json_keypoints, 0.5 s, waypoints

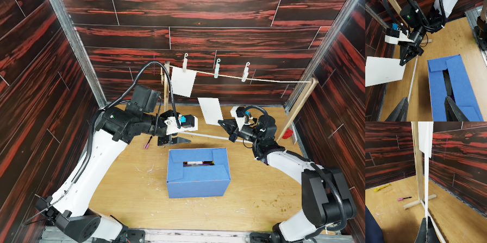R 415 -96 250, 53 85 -9, 84 -53 -5, 1. L 259 48 384, 21 -79 -57, -94 1 -35, 49. Camera -101 53 893, 63 2 -78, 3 -100 0
{"right": {"points": [352.0, -197.0, 260.6, 406.4, -89.9, 250.4, 424.2, -101.1, 249.3]}, "left": {"points": [234.1, 143.5, 452.4, 226.2, 48.7, 371.5, 291.2, 48.1, 395.6]}}

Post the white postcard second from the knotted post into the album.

{"right": {"points": [277.3, -211.7, 294.1, 332.2, -112.4, 253.8, 348.3, -124.1, 251.8]}, "left": {"points": [236.7, 147.0, 477.2, 234.1, 50.4, 397.7, 297.4, 48.8, 428.9]}}
